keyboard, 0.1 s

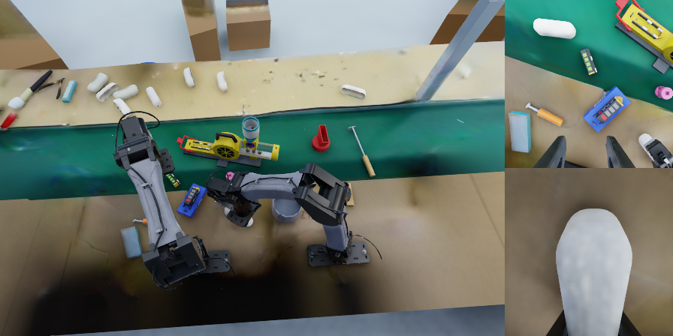R -43 960 327, 3 100 -3, 51 1 86, 35. L -294 751 411, -15 93 34, 92 0 39, 36. Camera 982, -2 88 48, 100 2 0

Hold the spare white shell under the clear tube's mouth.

R> a7 r11 w8 i3 q3 j5 x35
